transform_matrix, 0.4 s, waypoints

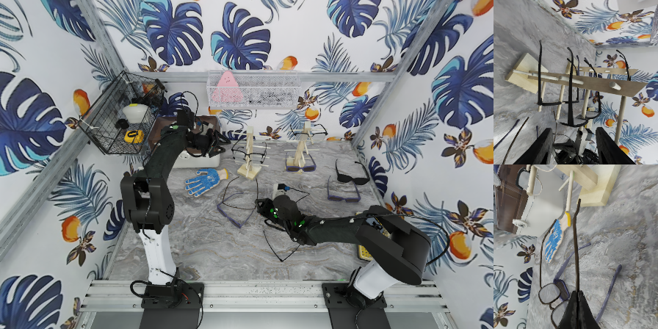R 312 13 89, 67 58 -46, -1 -62 -79, 4. L 494 145 233, 31 -80 -51, 8 -51 86, 47. Camera -53 61 794, 62 0 -78, 0 -100 0
right matrix: 0.744 -0.005 0.668 0.312 -0.529 -0.615 0.585 0.013 0.408 -0.788 -0.461 0.089; gripper: 0.004
left matrix: 0.948 0.084 0.306 0.494 0.305 -0.511 -0.804 0.145 0.089 0.856 -0.510 0.233; gripper: 0.047

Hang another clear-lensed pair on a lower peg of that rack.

right matrix: 0.794 -0.100 0.600 0.440 -0.550 -0.539 0.638 -0.014 0.260 -0.837 -0.482 0.083; gripper: 0.000
left matrix: 0.948 0.085 0.306 0.494 0.305 -0.512 -0.803 0.145 0.089 0.855 -0.511 0.233
